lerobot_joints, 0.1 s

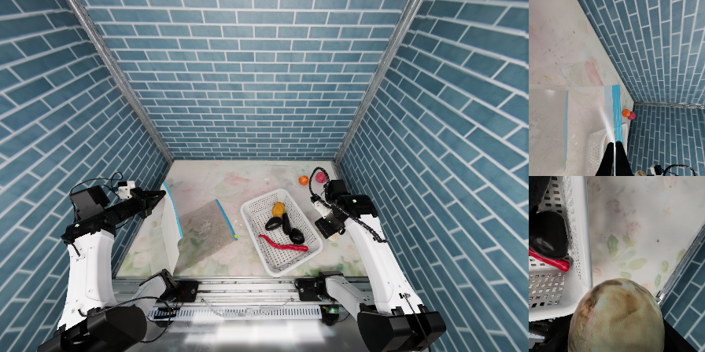R joints 3 65 68 -83 10 -25, 192 -321 193, 17 -15 -97, 45 -86 21, 67. L joints 33 58 58 -42 54 -42, 286 325 285, 80 -45 -40, 24 -37 90, 3. Camera -57 -61 801, 64 -1 -77, -1 -100 1
{"right_j1.pos": 3.5, "right_j2.pos": 64.8, "right_j3.pos": 67.8, "right_j4.pos": -83.2, "right_j5.pos": 9.7, "right_j6.pos": -25.4, "right_grip.pos": 72, "left_j1.pos": 33.1, "left_j2.pos": 57.9, "left_j3.pos": 57.6, "left_j4.pos": -42.0, "left_j5.pos": 53.9, "left_j6.pos": -41.9, "left_grip.pos": 3}

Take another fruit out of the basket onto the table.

{"right_j1.pos": -7.8, "right_j2.pos": 64.9, "right_j3.pos": 66.2, "right_j4.pos": -81.9, "right_j5.pos": 8.5, "right_j6.pos": -31.4, "right_grip.pos": 28, "left_j1.pos": 33.1, "left_j2.pos": 57.9, "left_j3.pos": 57.6, "left_j4.pos": -42.0, "left_j5.pos": 53.9, "left_j6.pos": -41.9, "left_grip.pos": 0}
